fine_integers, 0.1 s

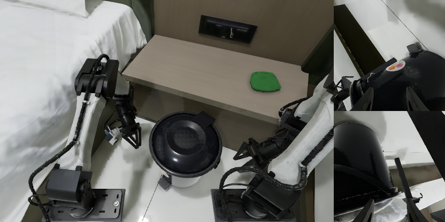R 140 -252 297, -18 68 -71, -97 0 24, 47. L 249 130 227, -75 -38 -55, 60 -5 -80, 47. Camera -86 -2 914, 60 1 -80, 0 -100 -1
14000,-25218,29679,-17668,19400,9546,4674,24945,13031,22682,-16189,-18792,12419,4671

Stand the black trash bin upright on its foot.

13921,-25710,30398,-17695,19608,9230,4713,25629,12939,23697,-16155,-18971,12110,4742
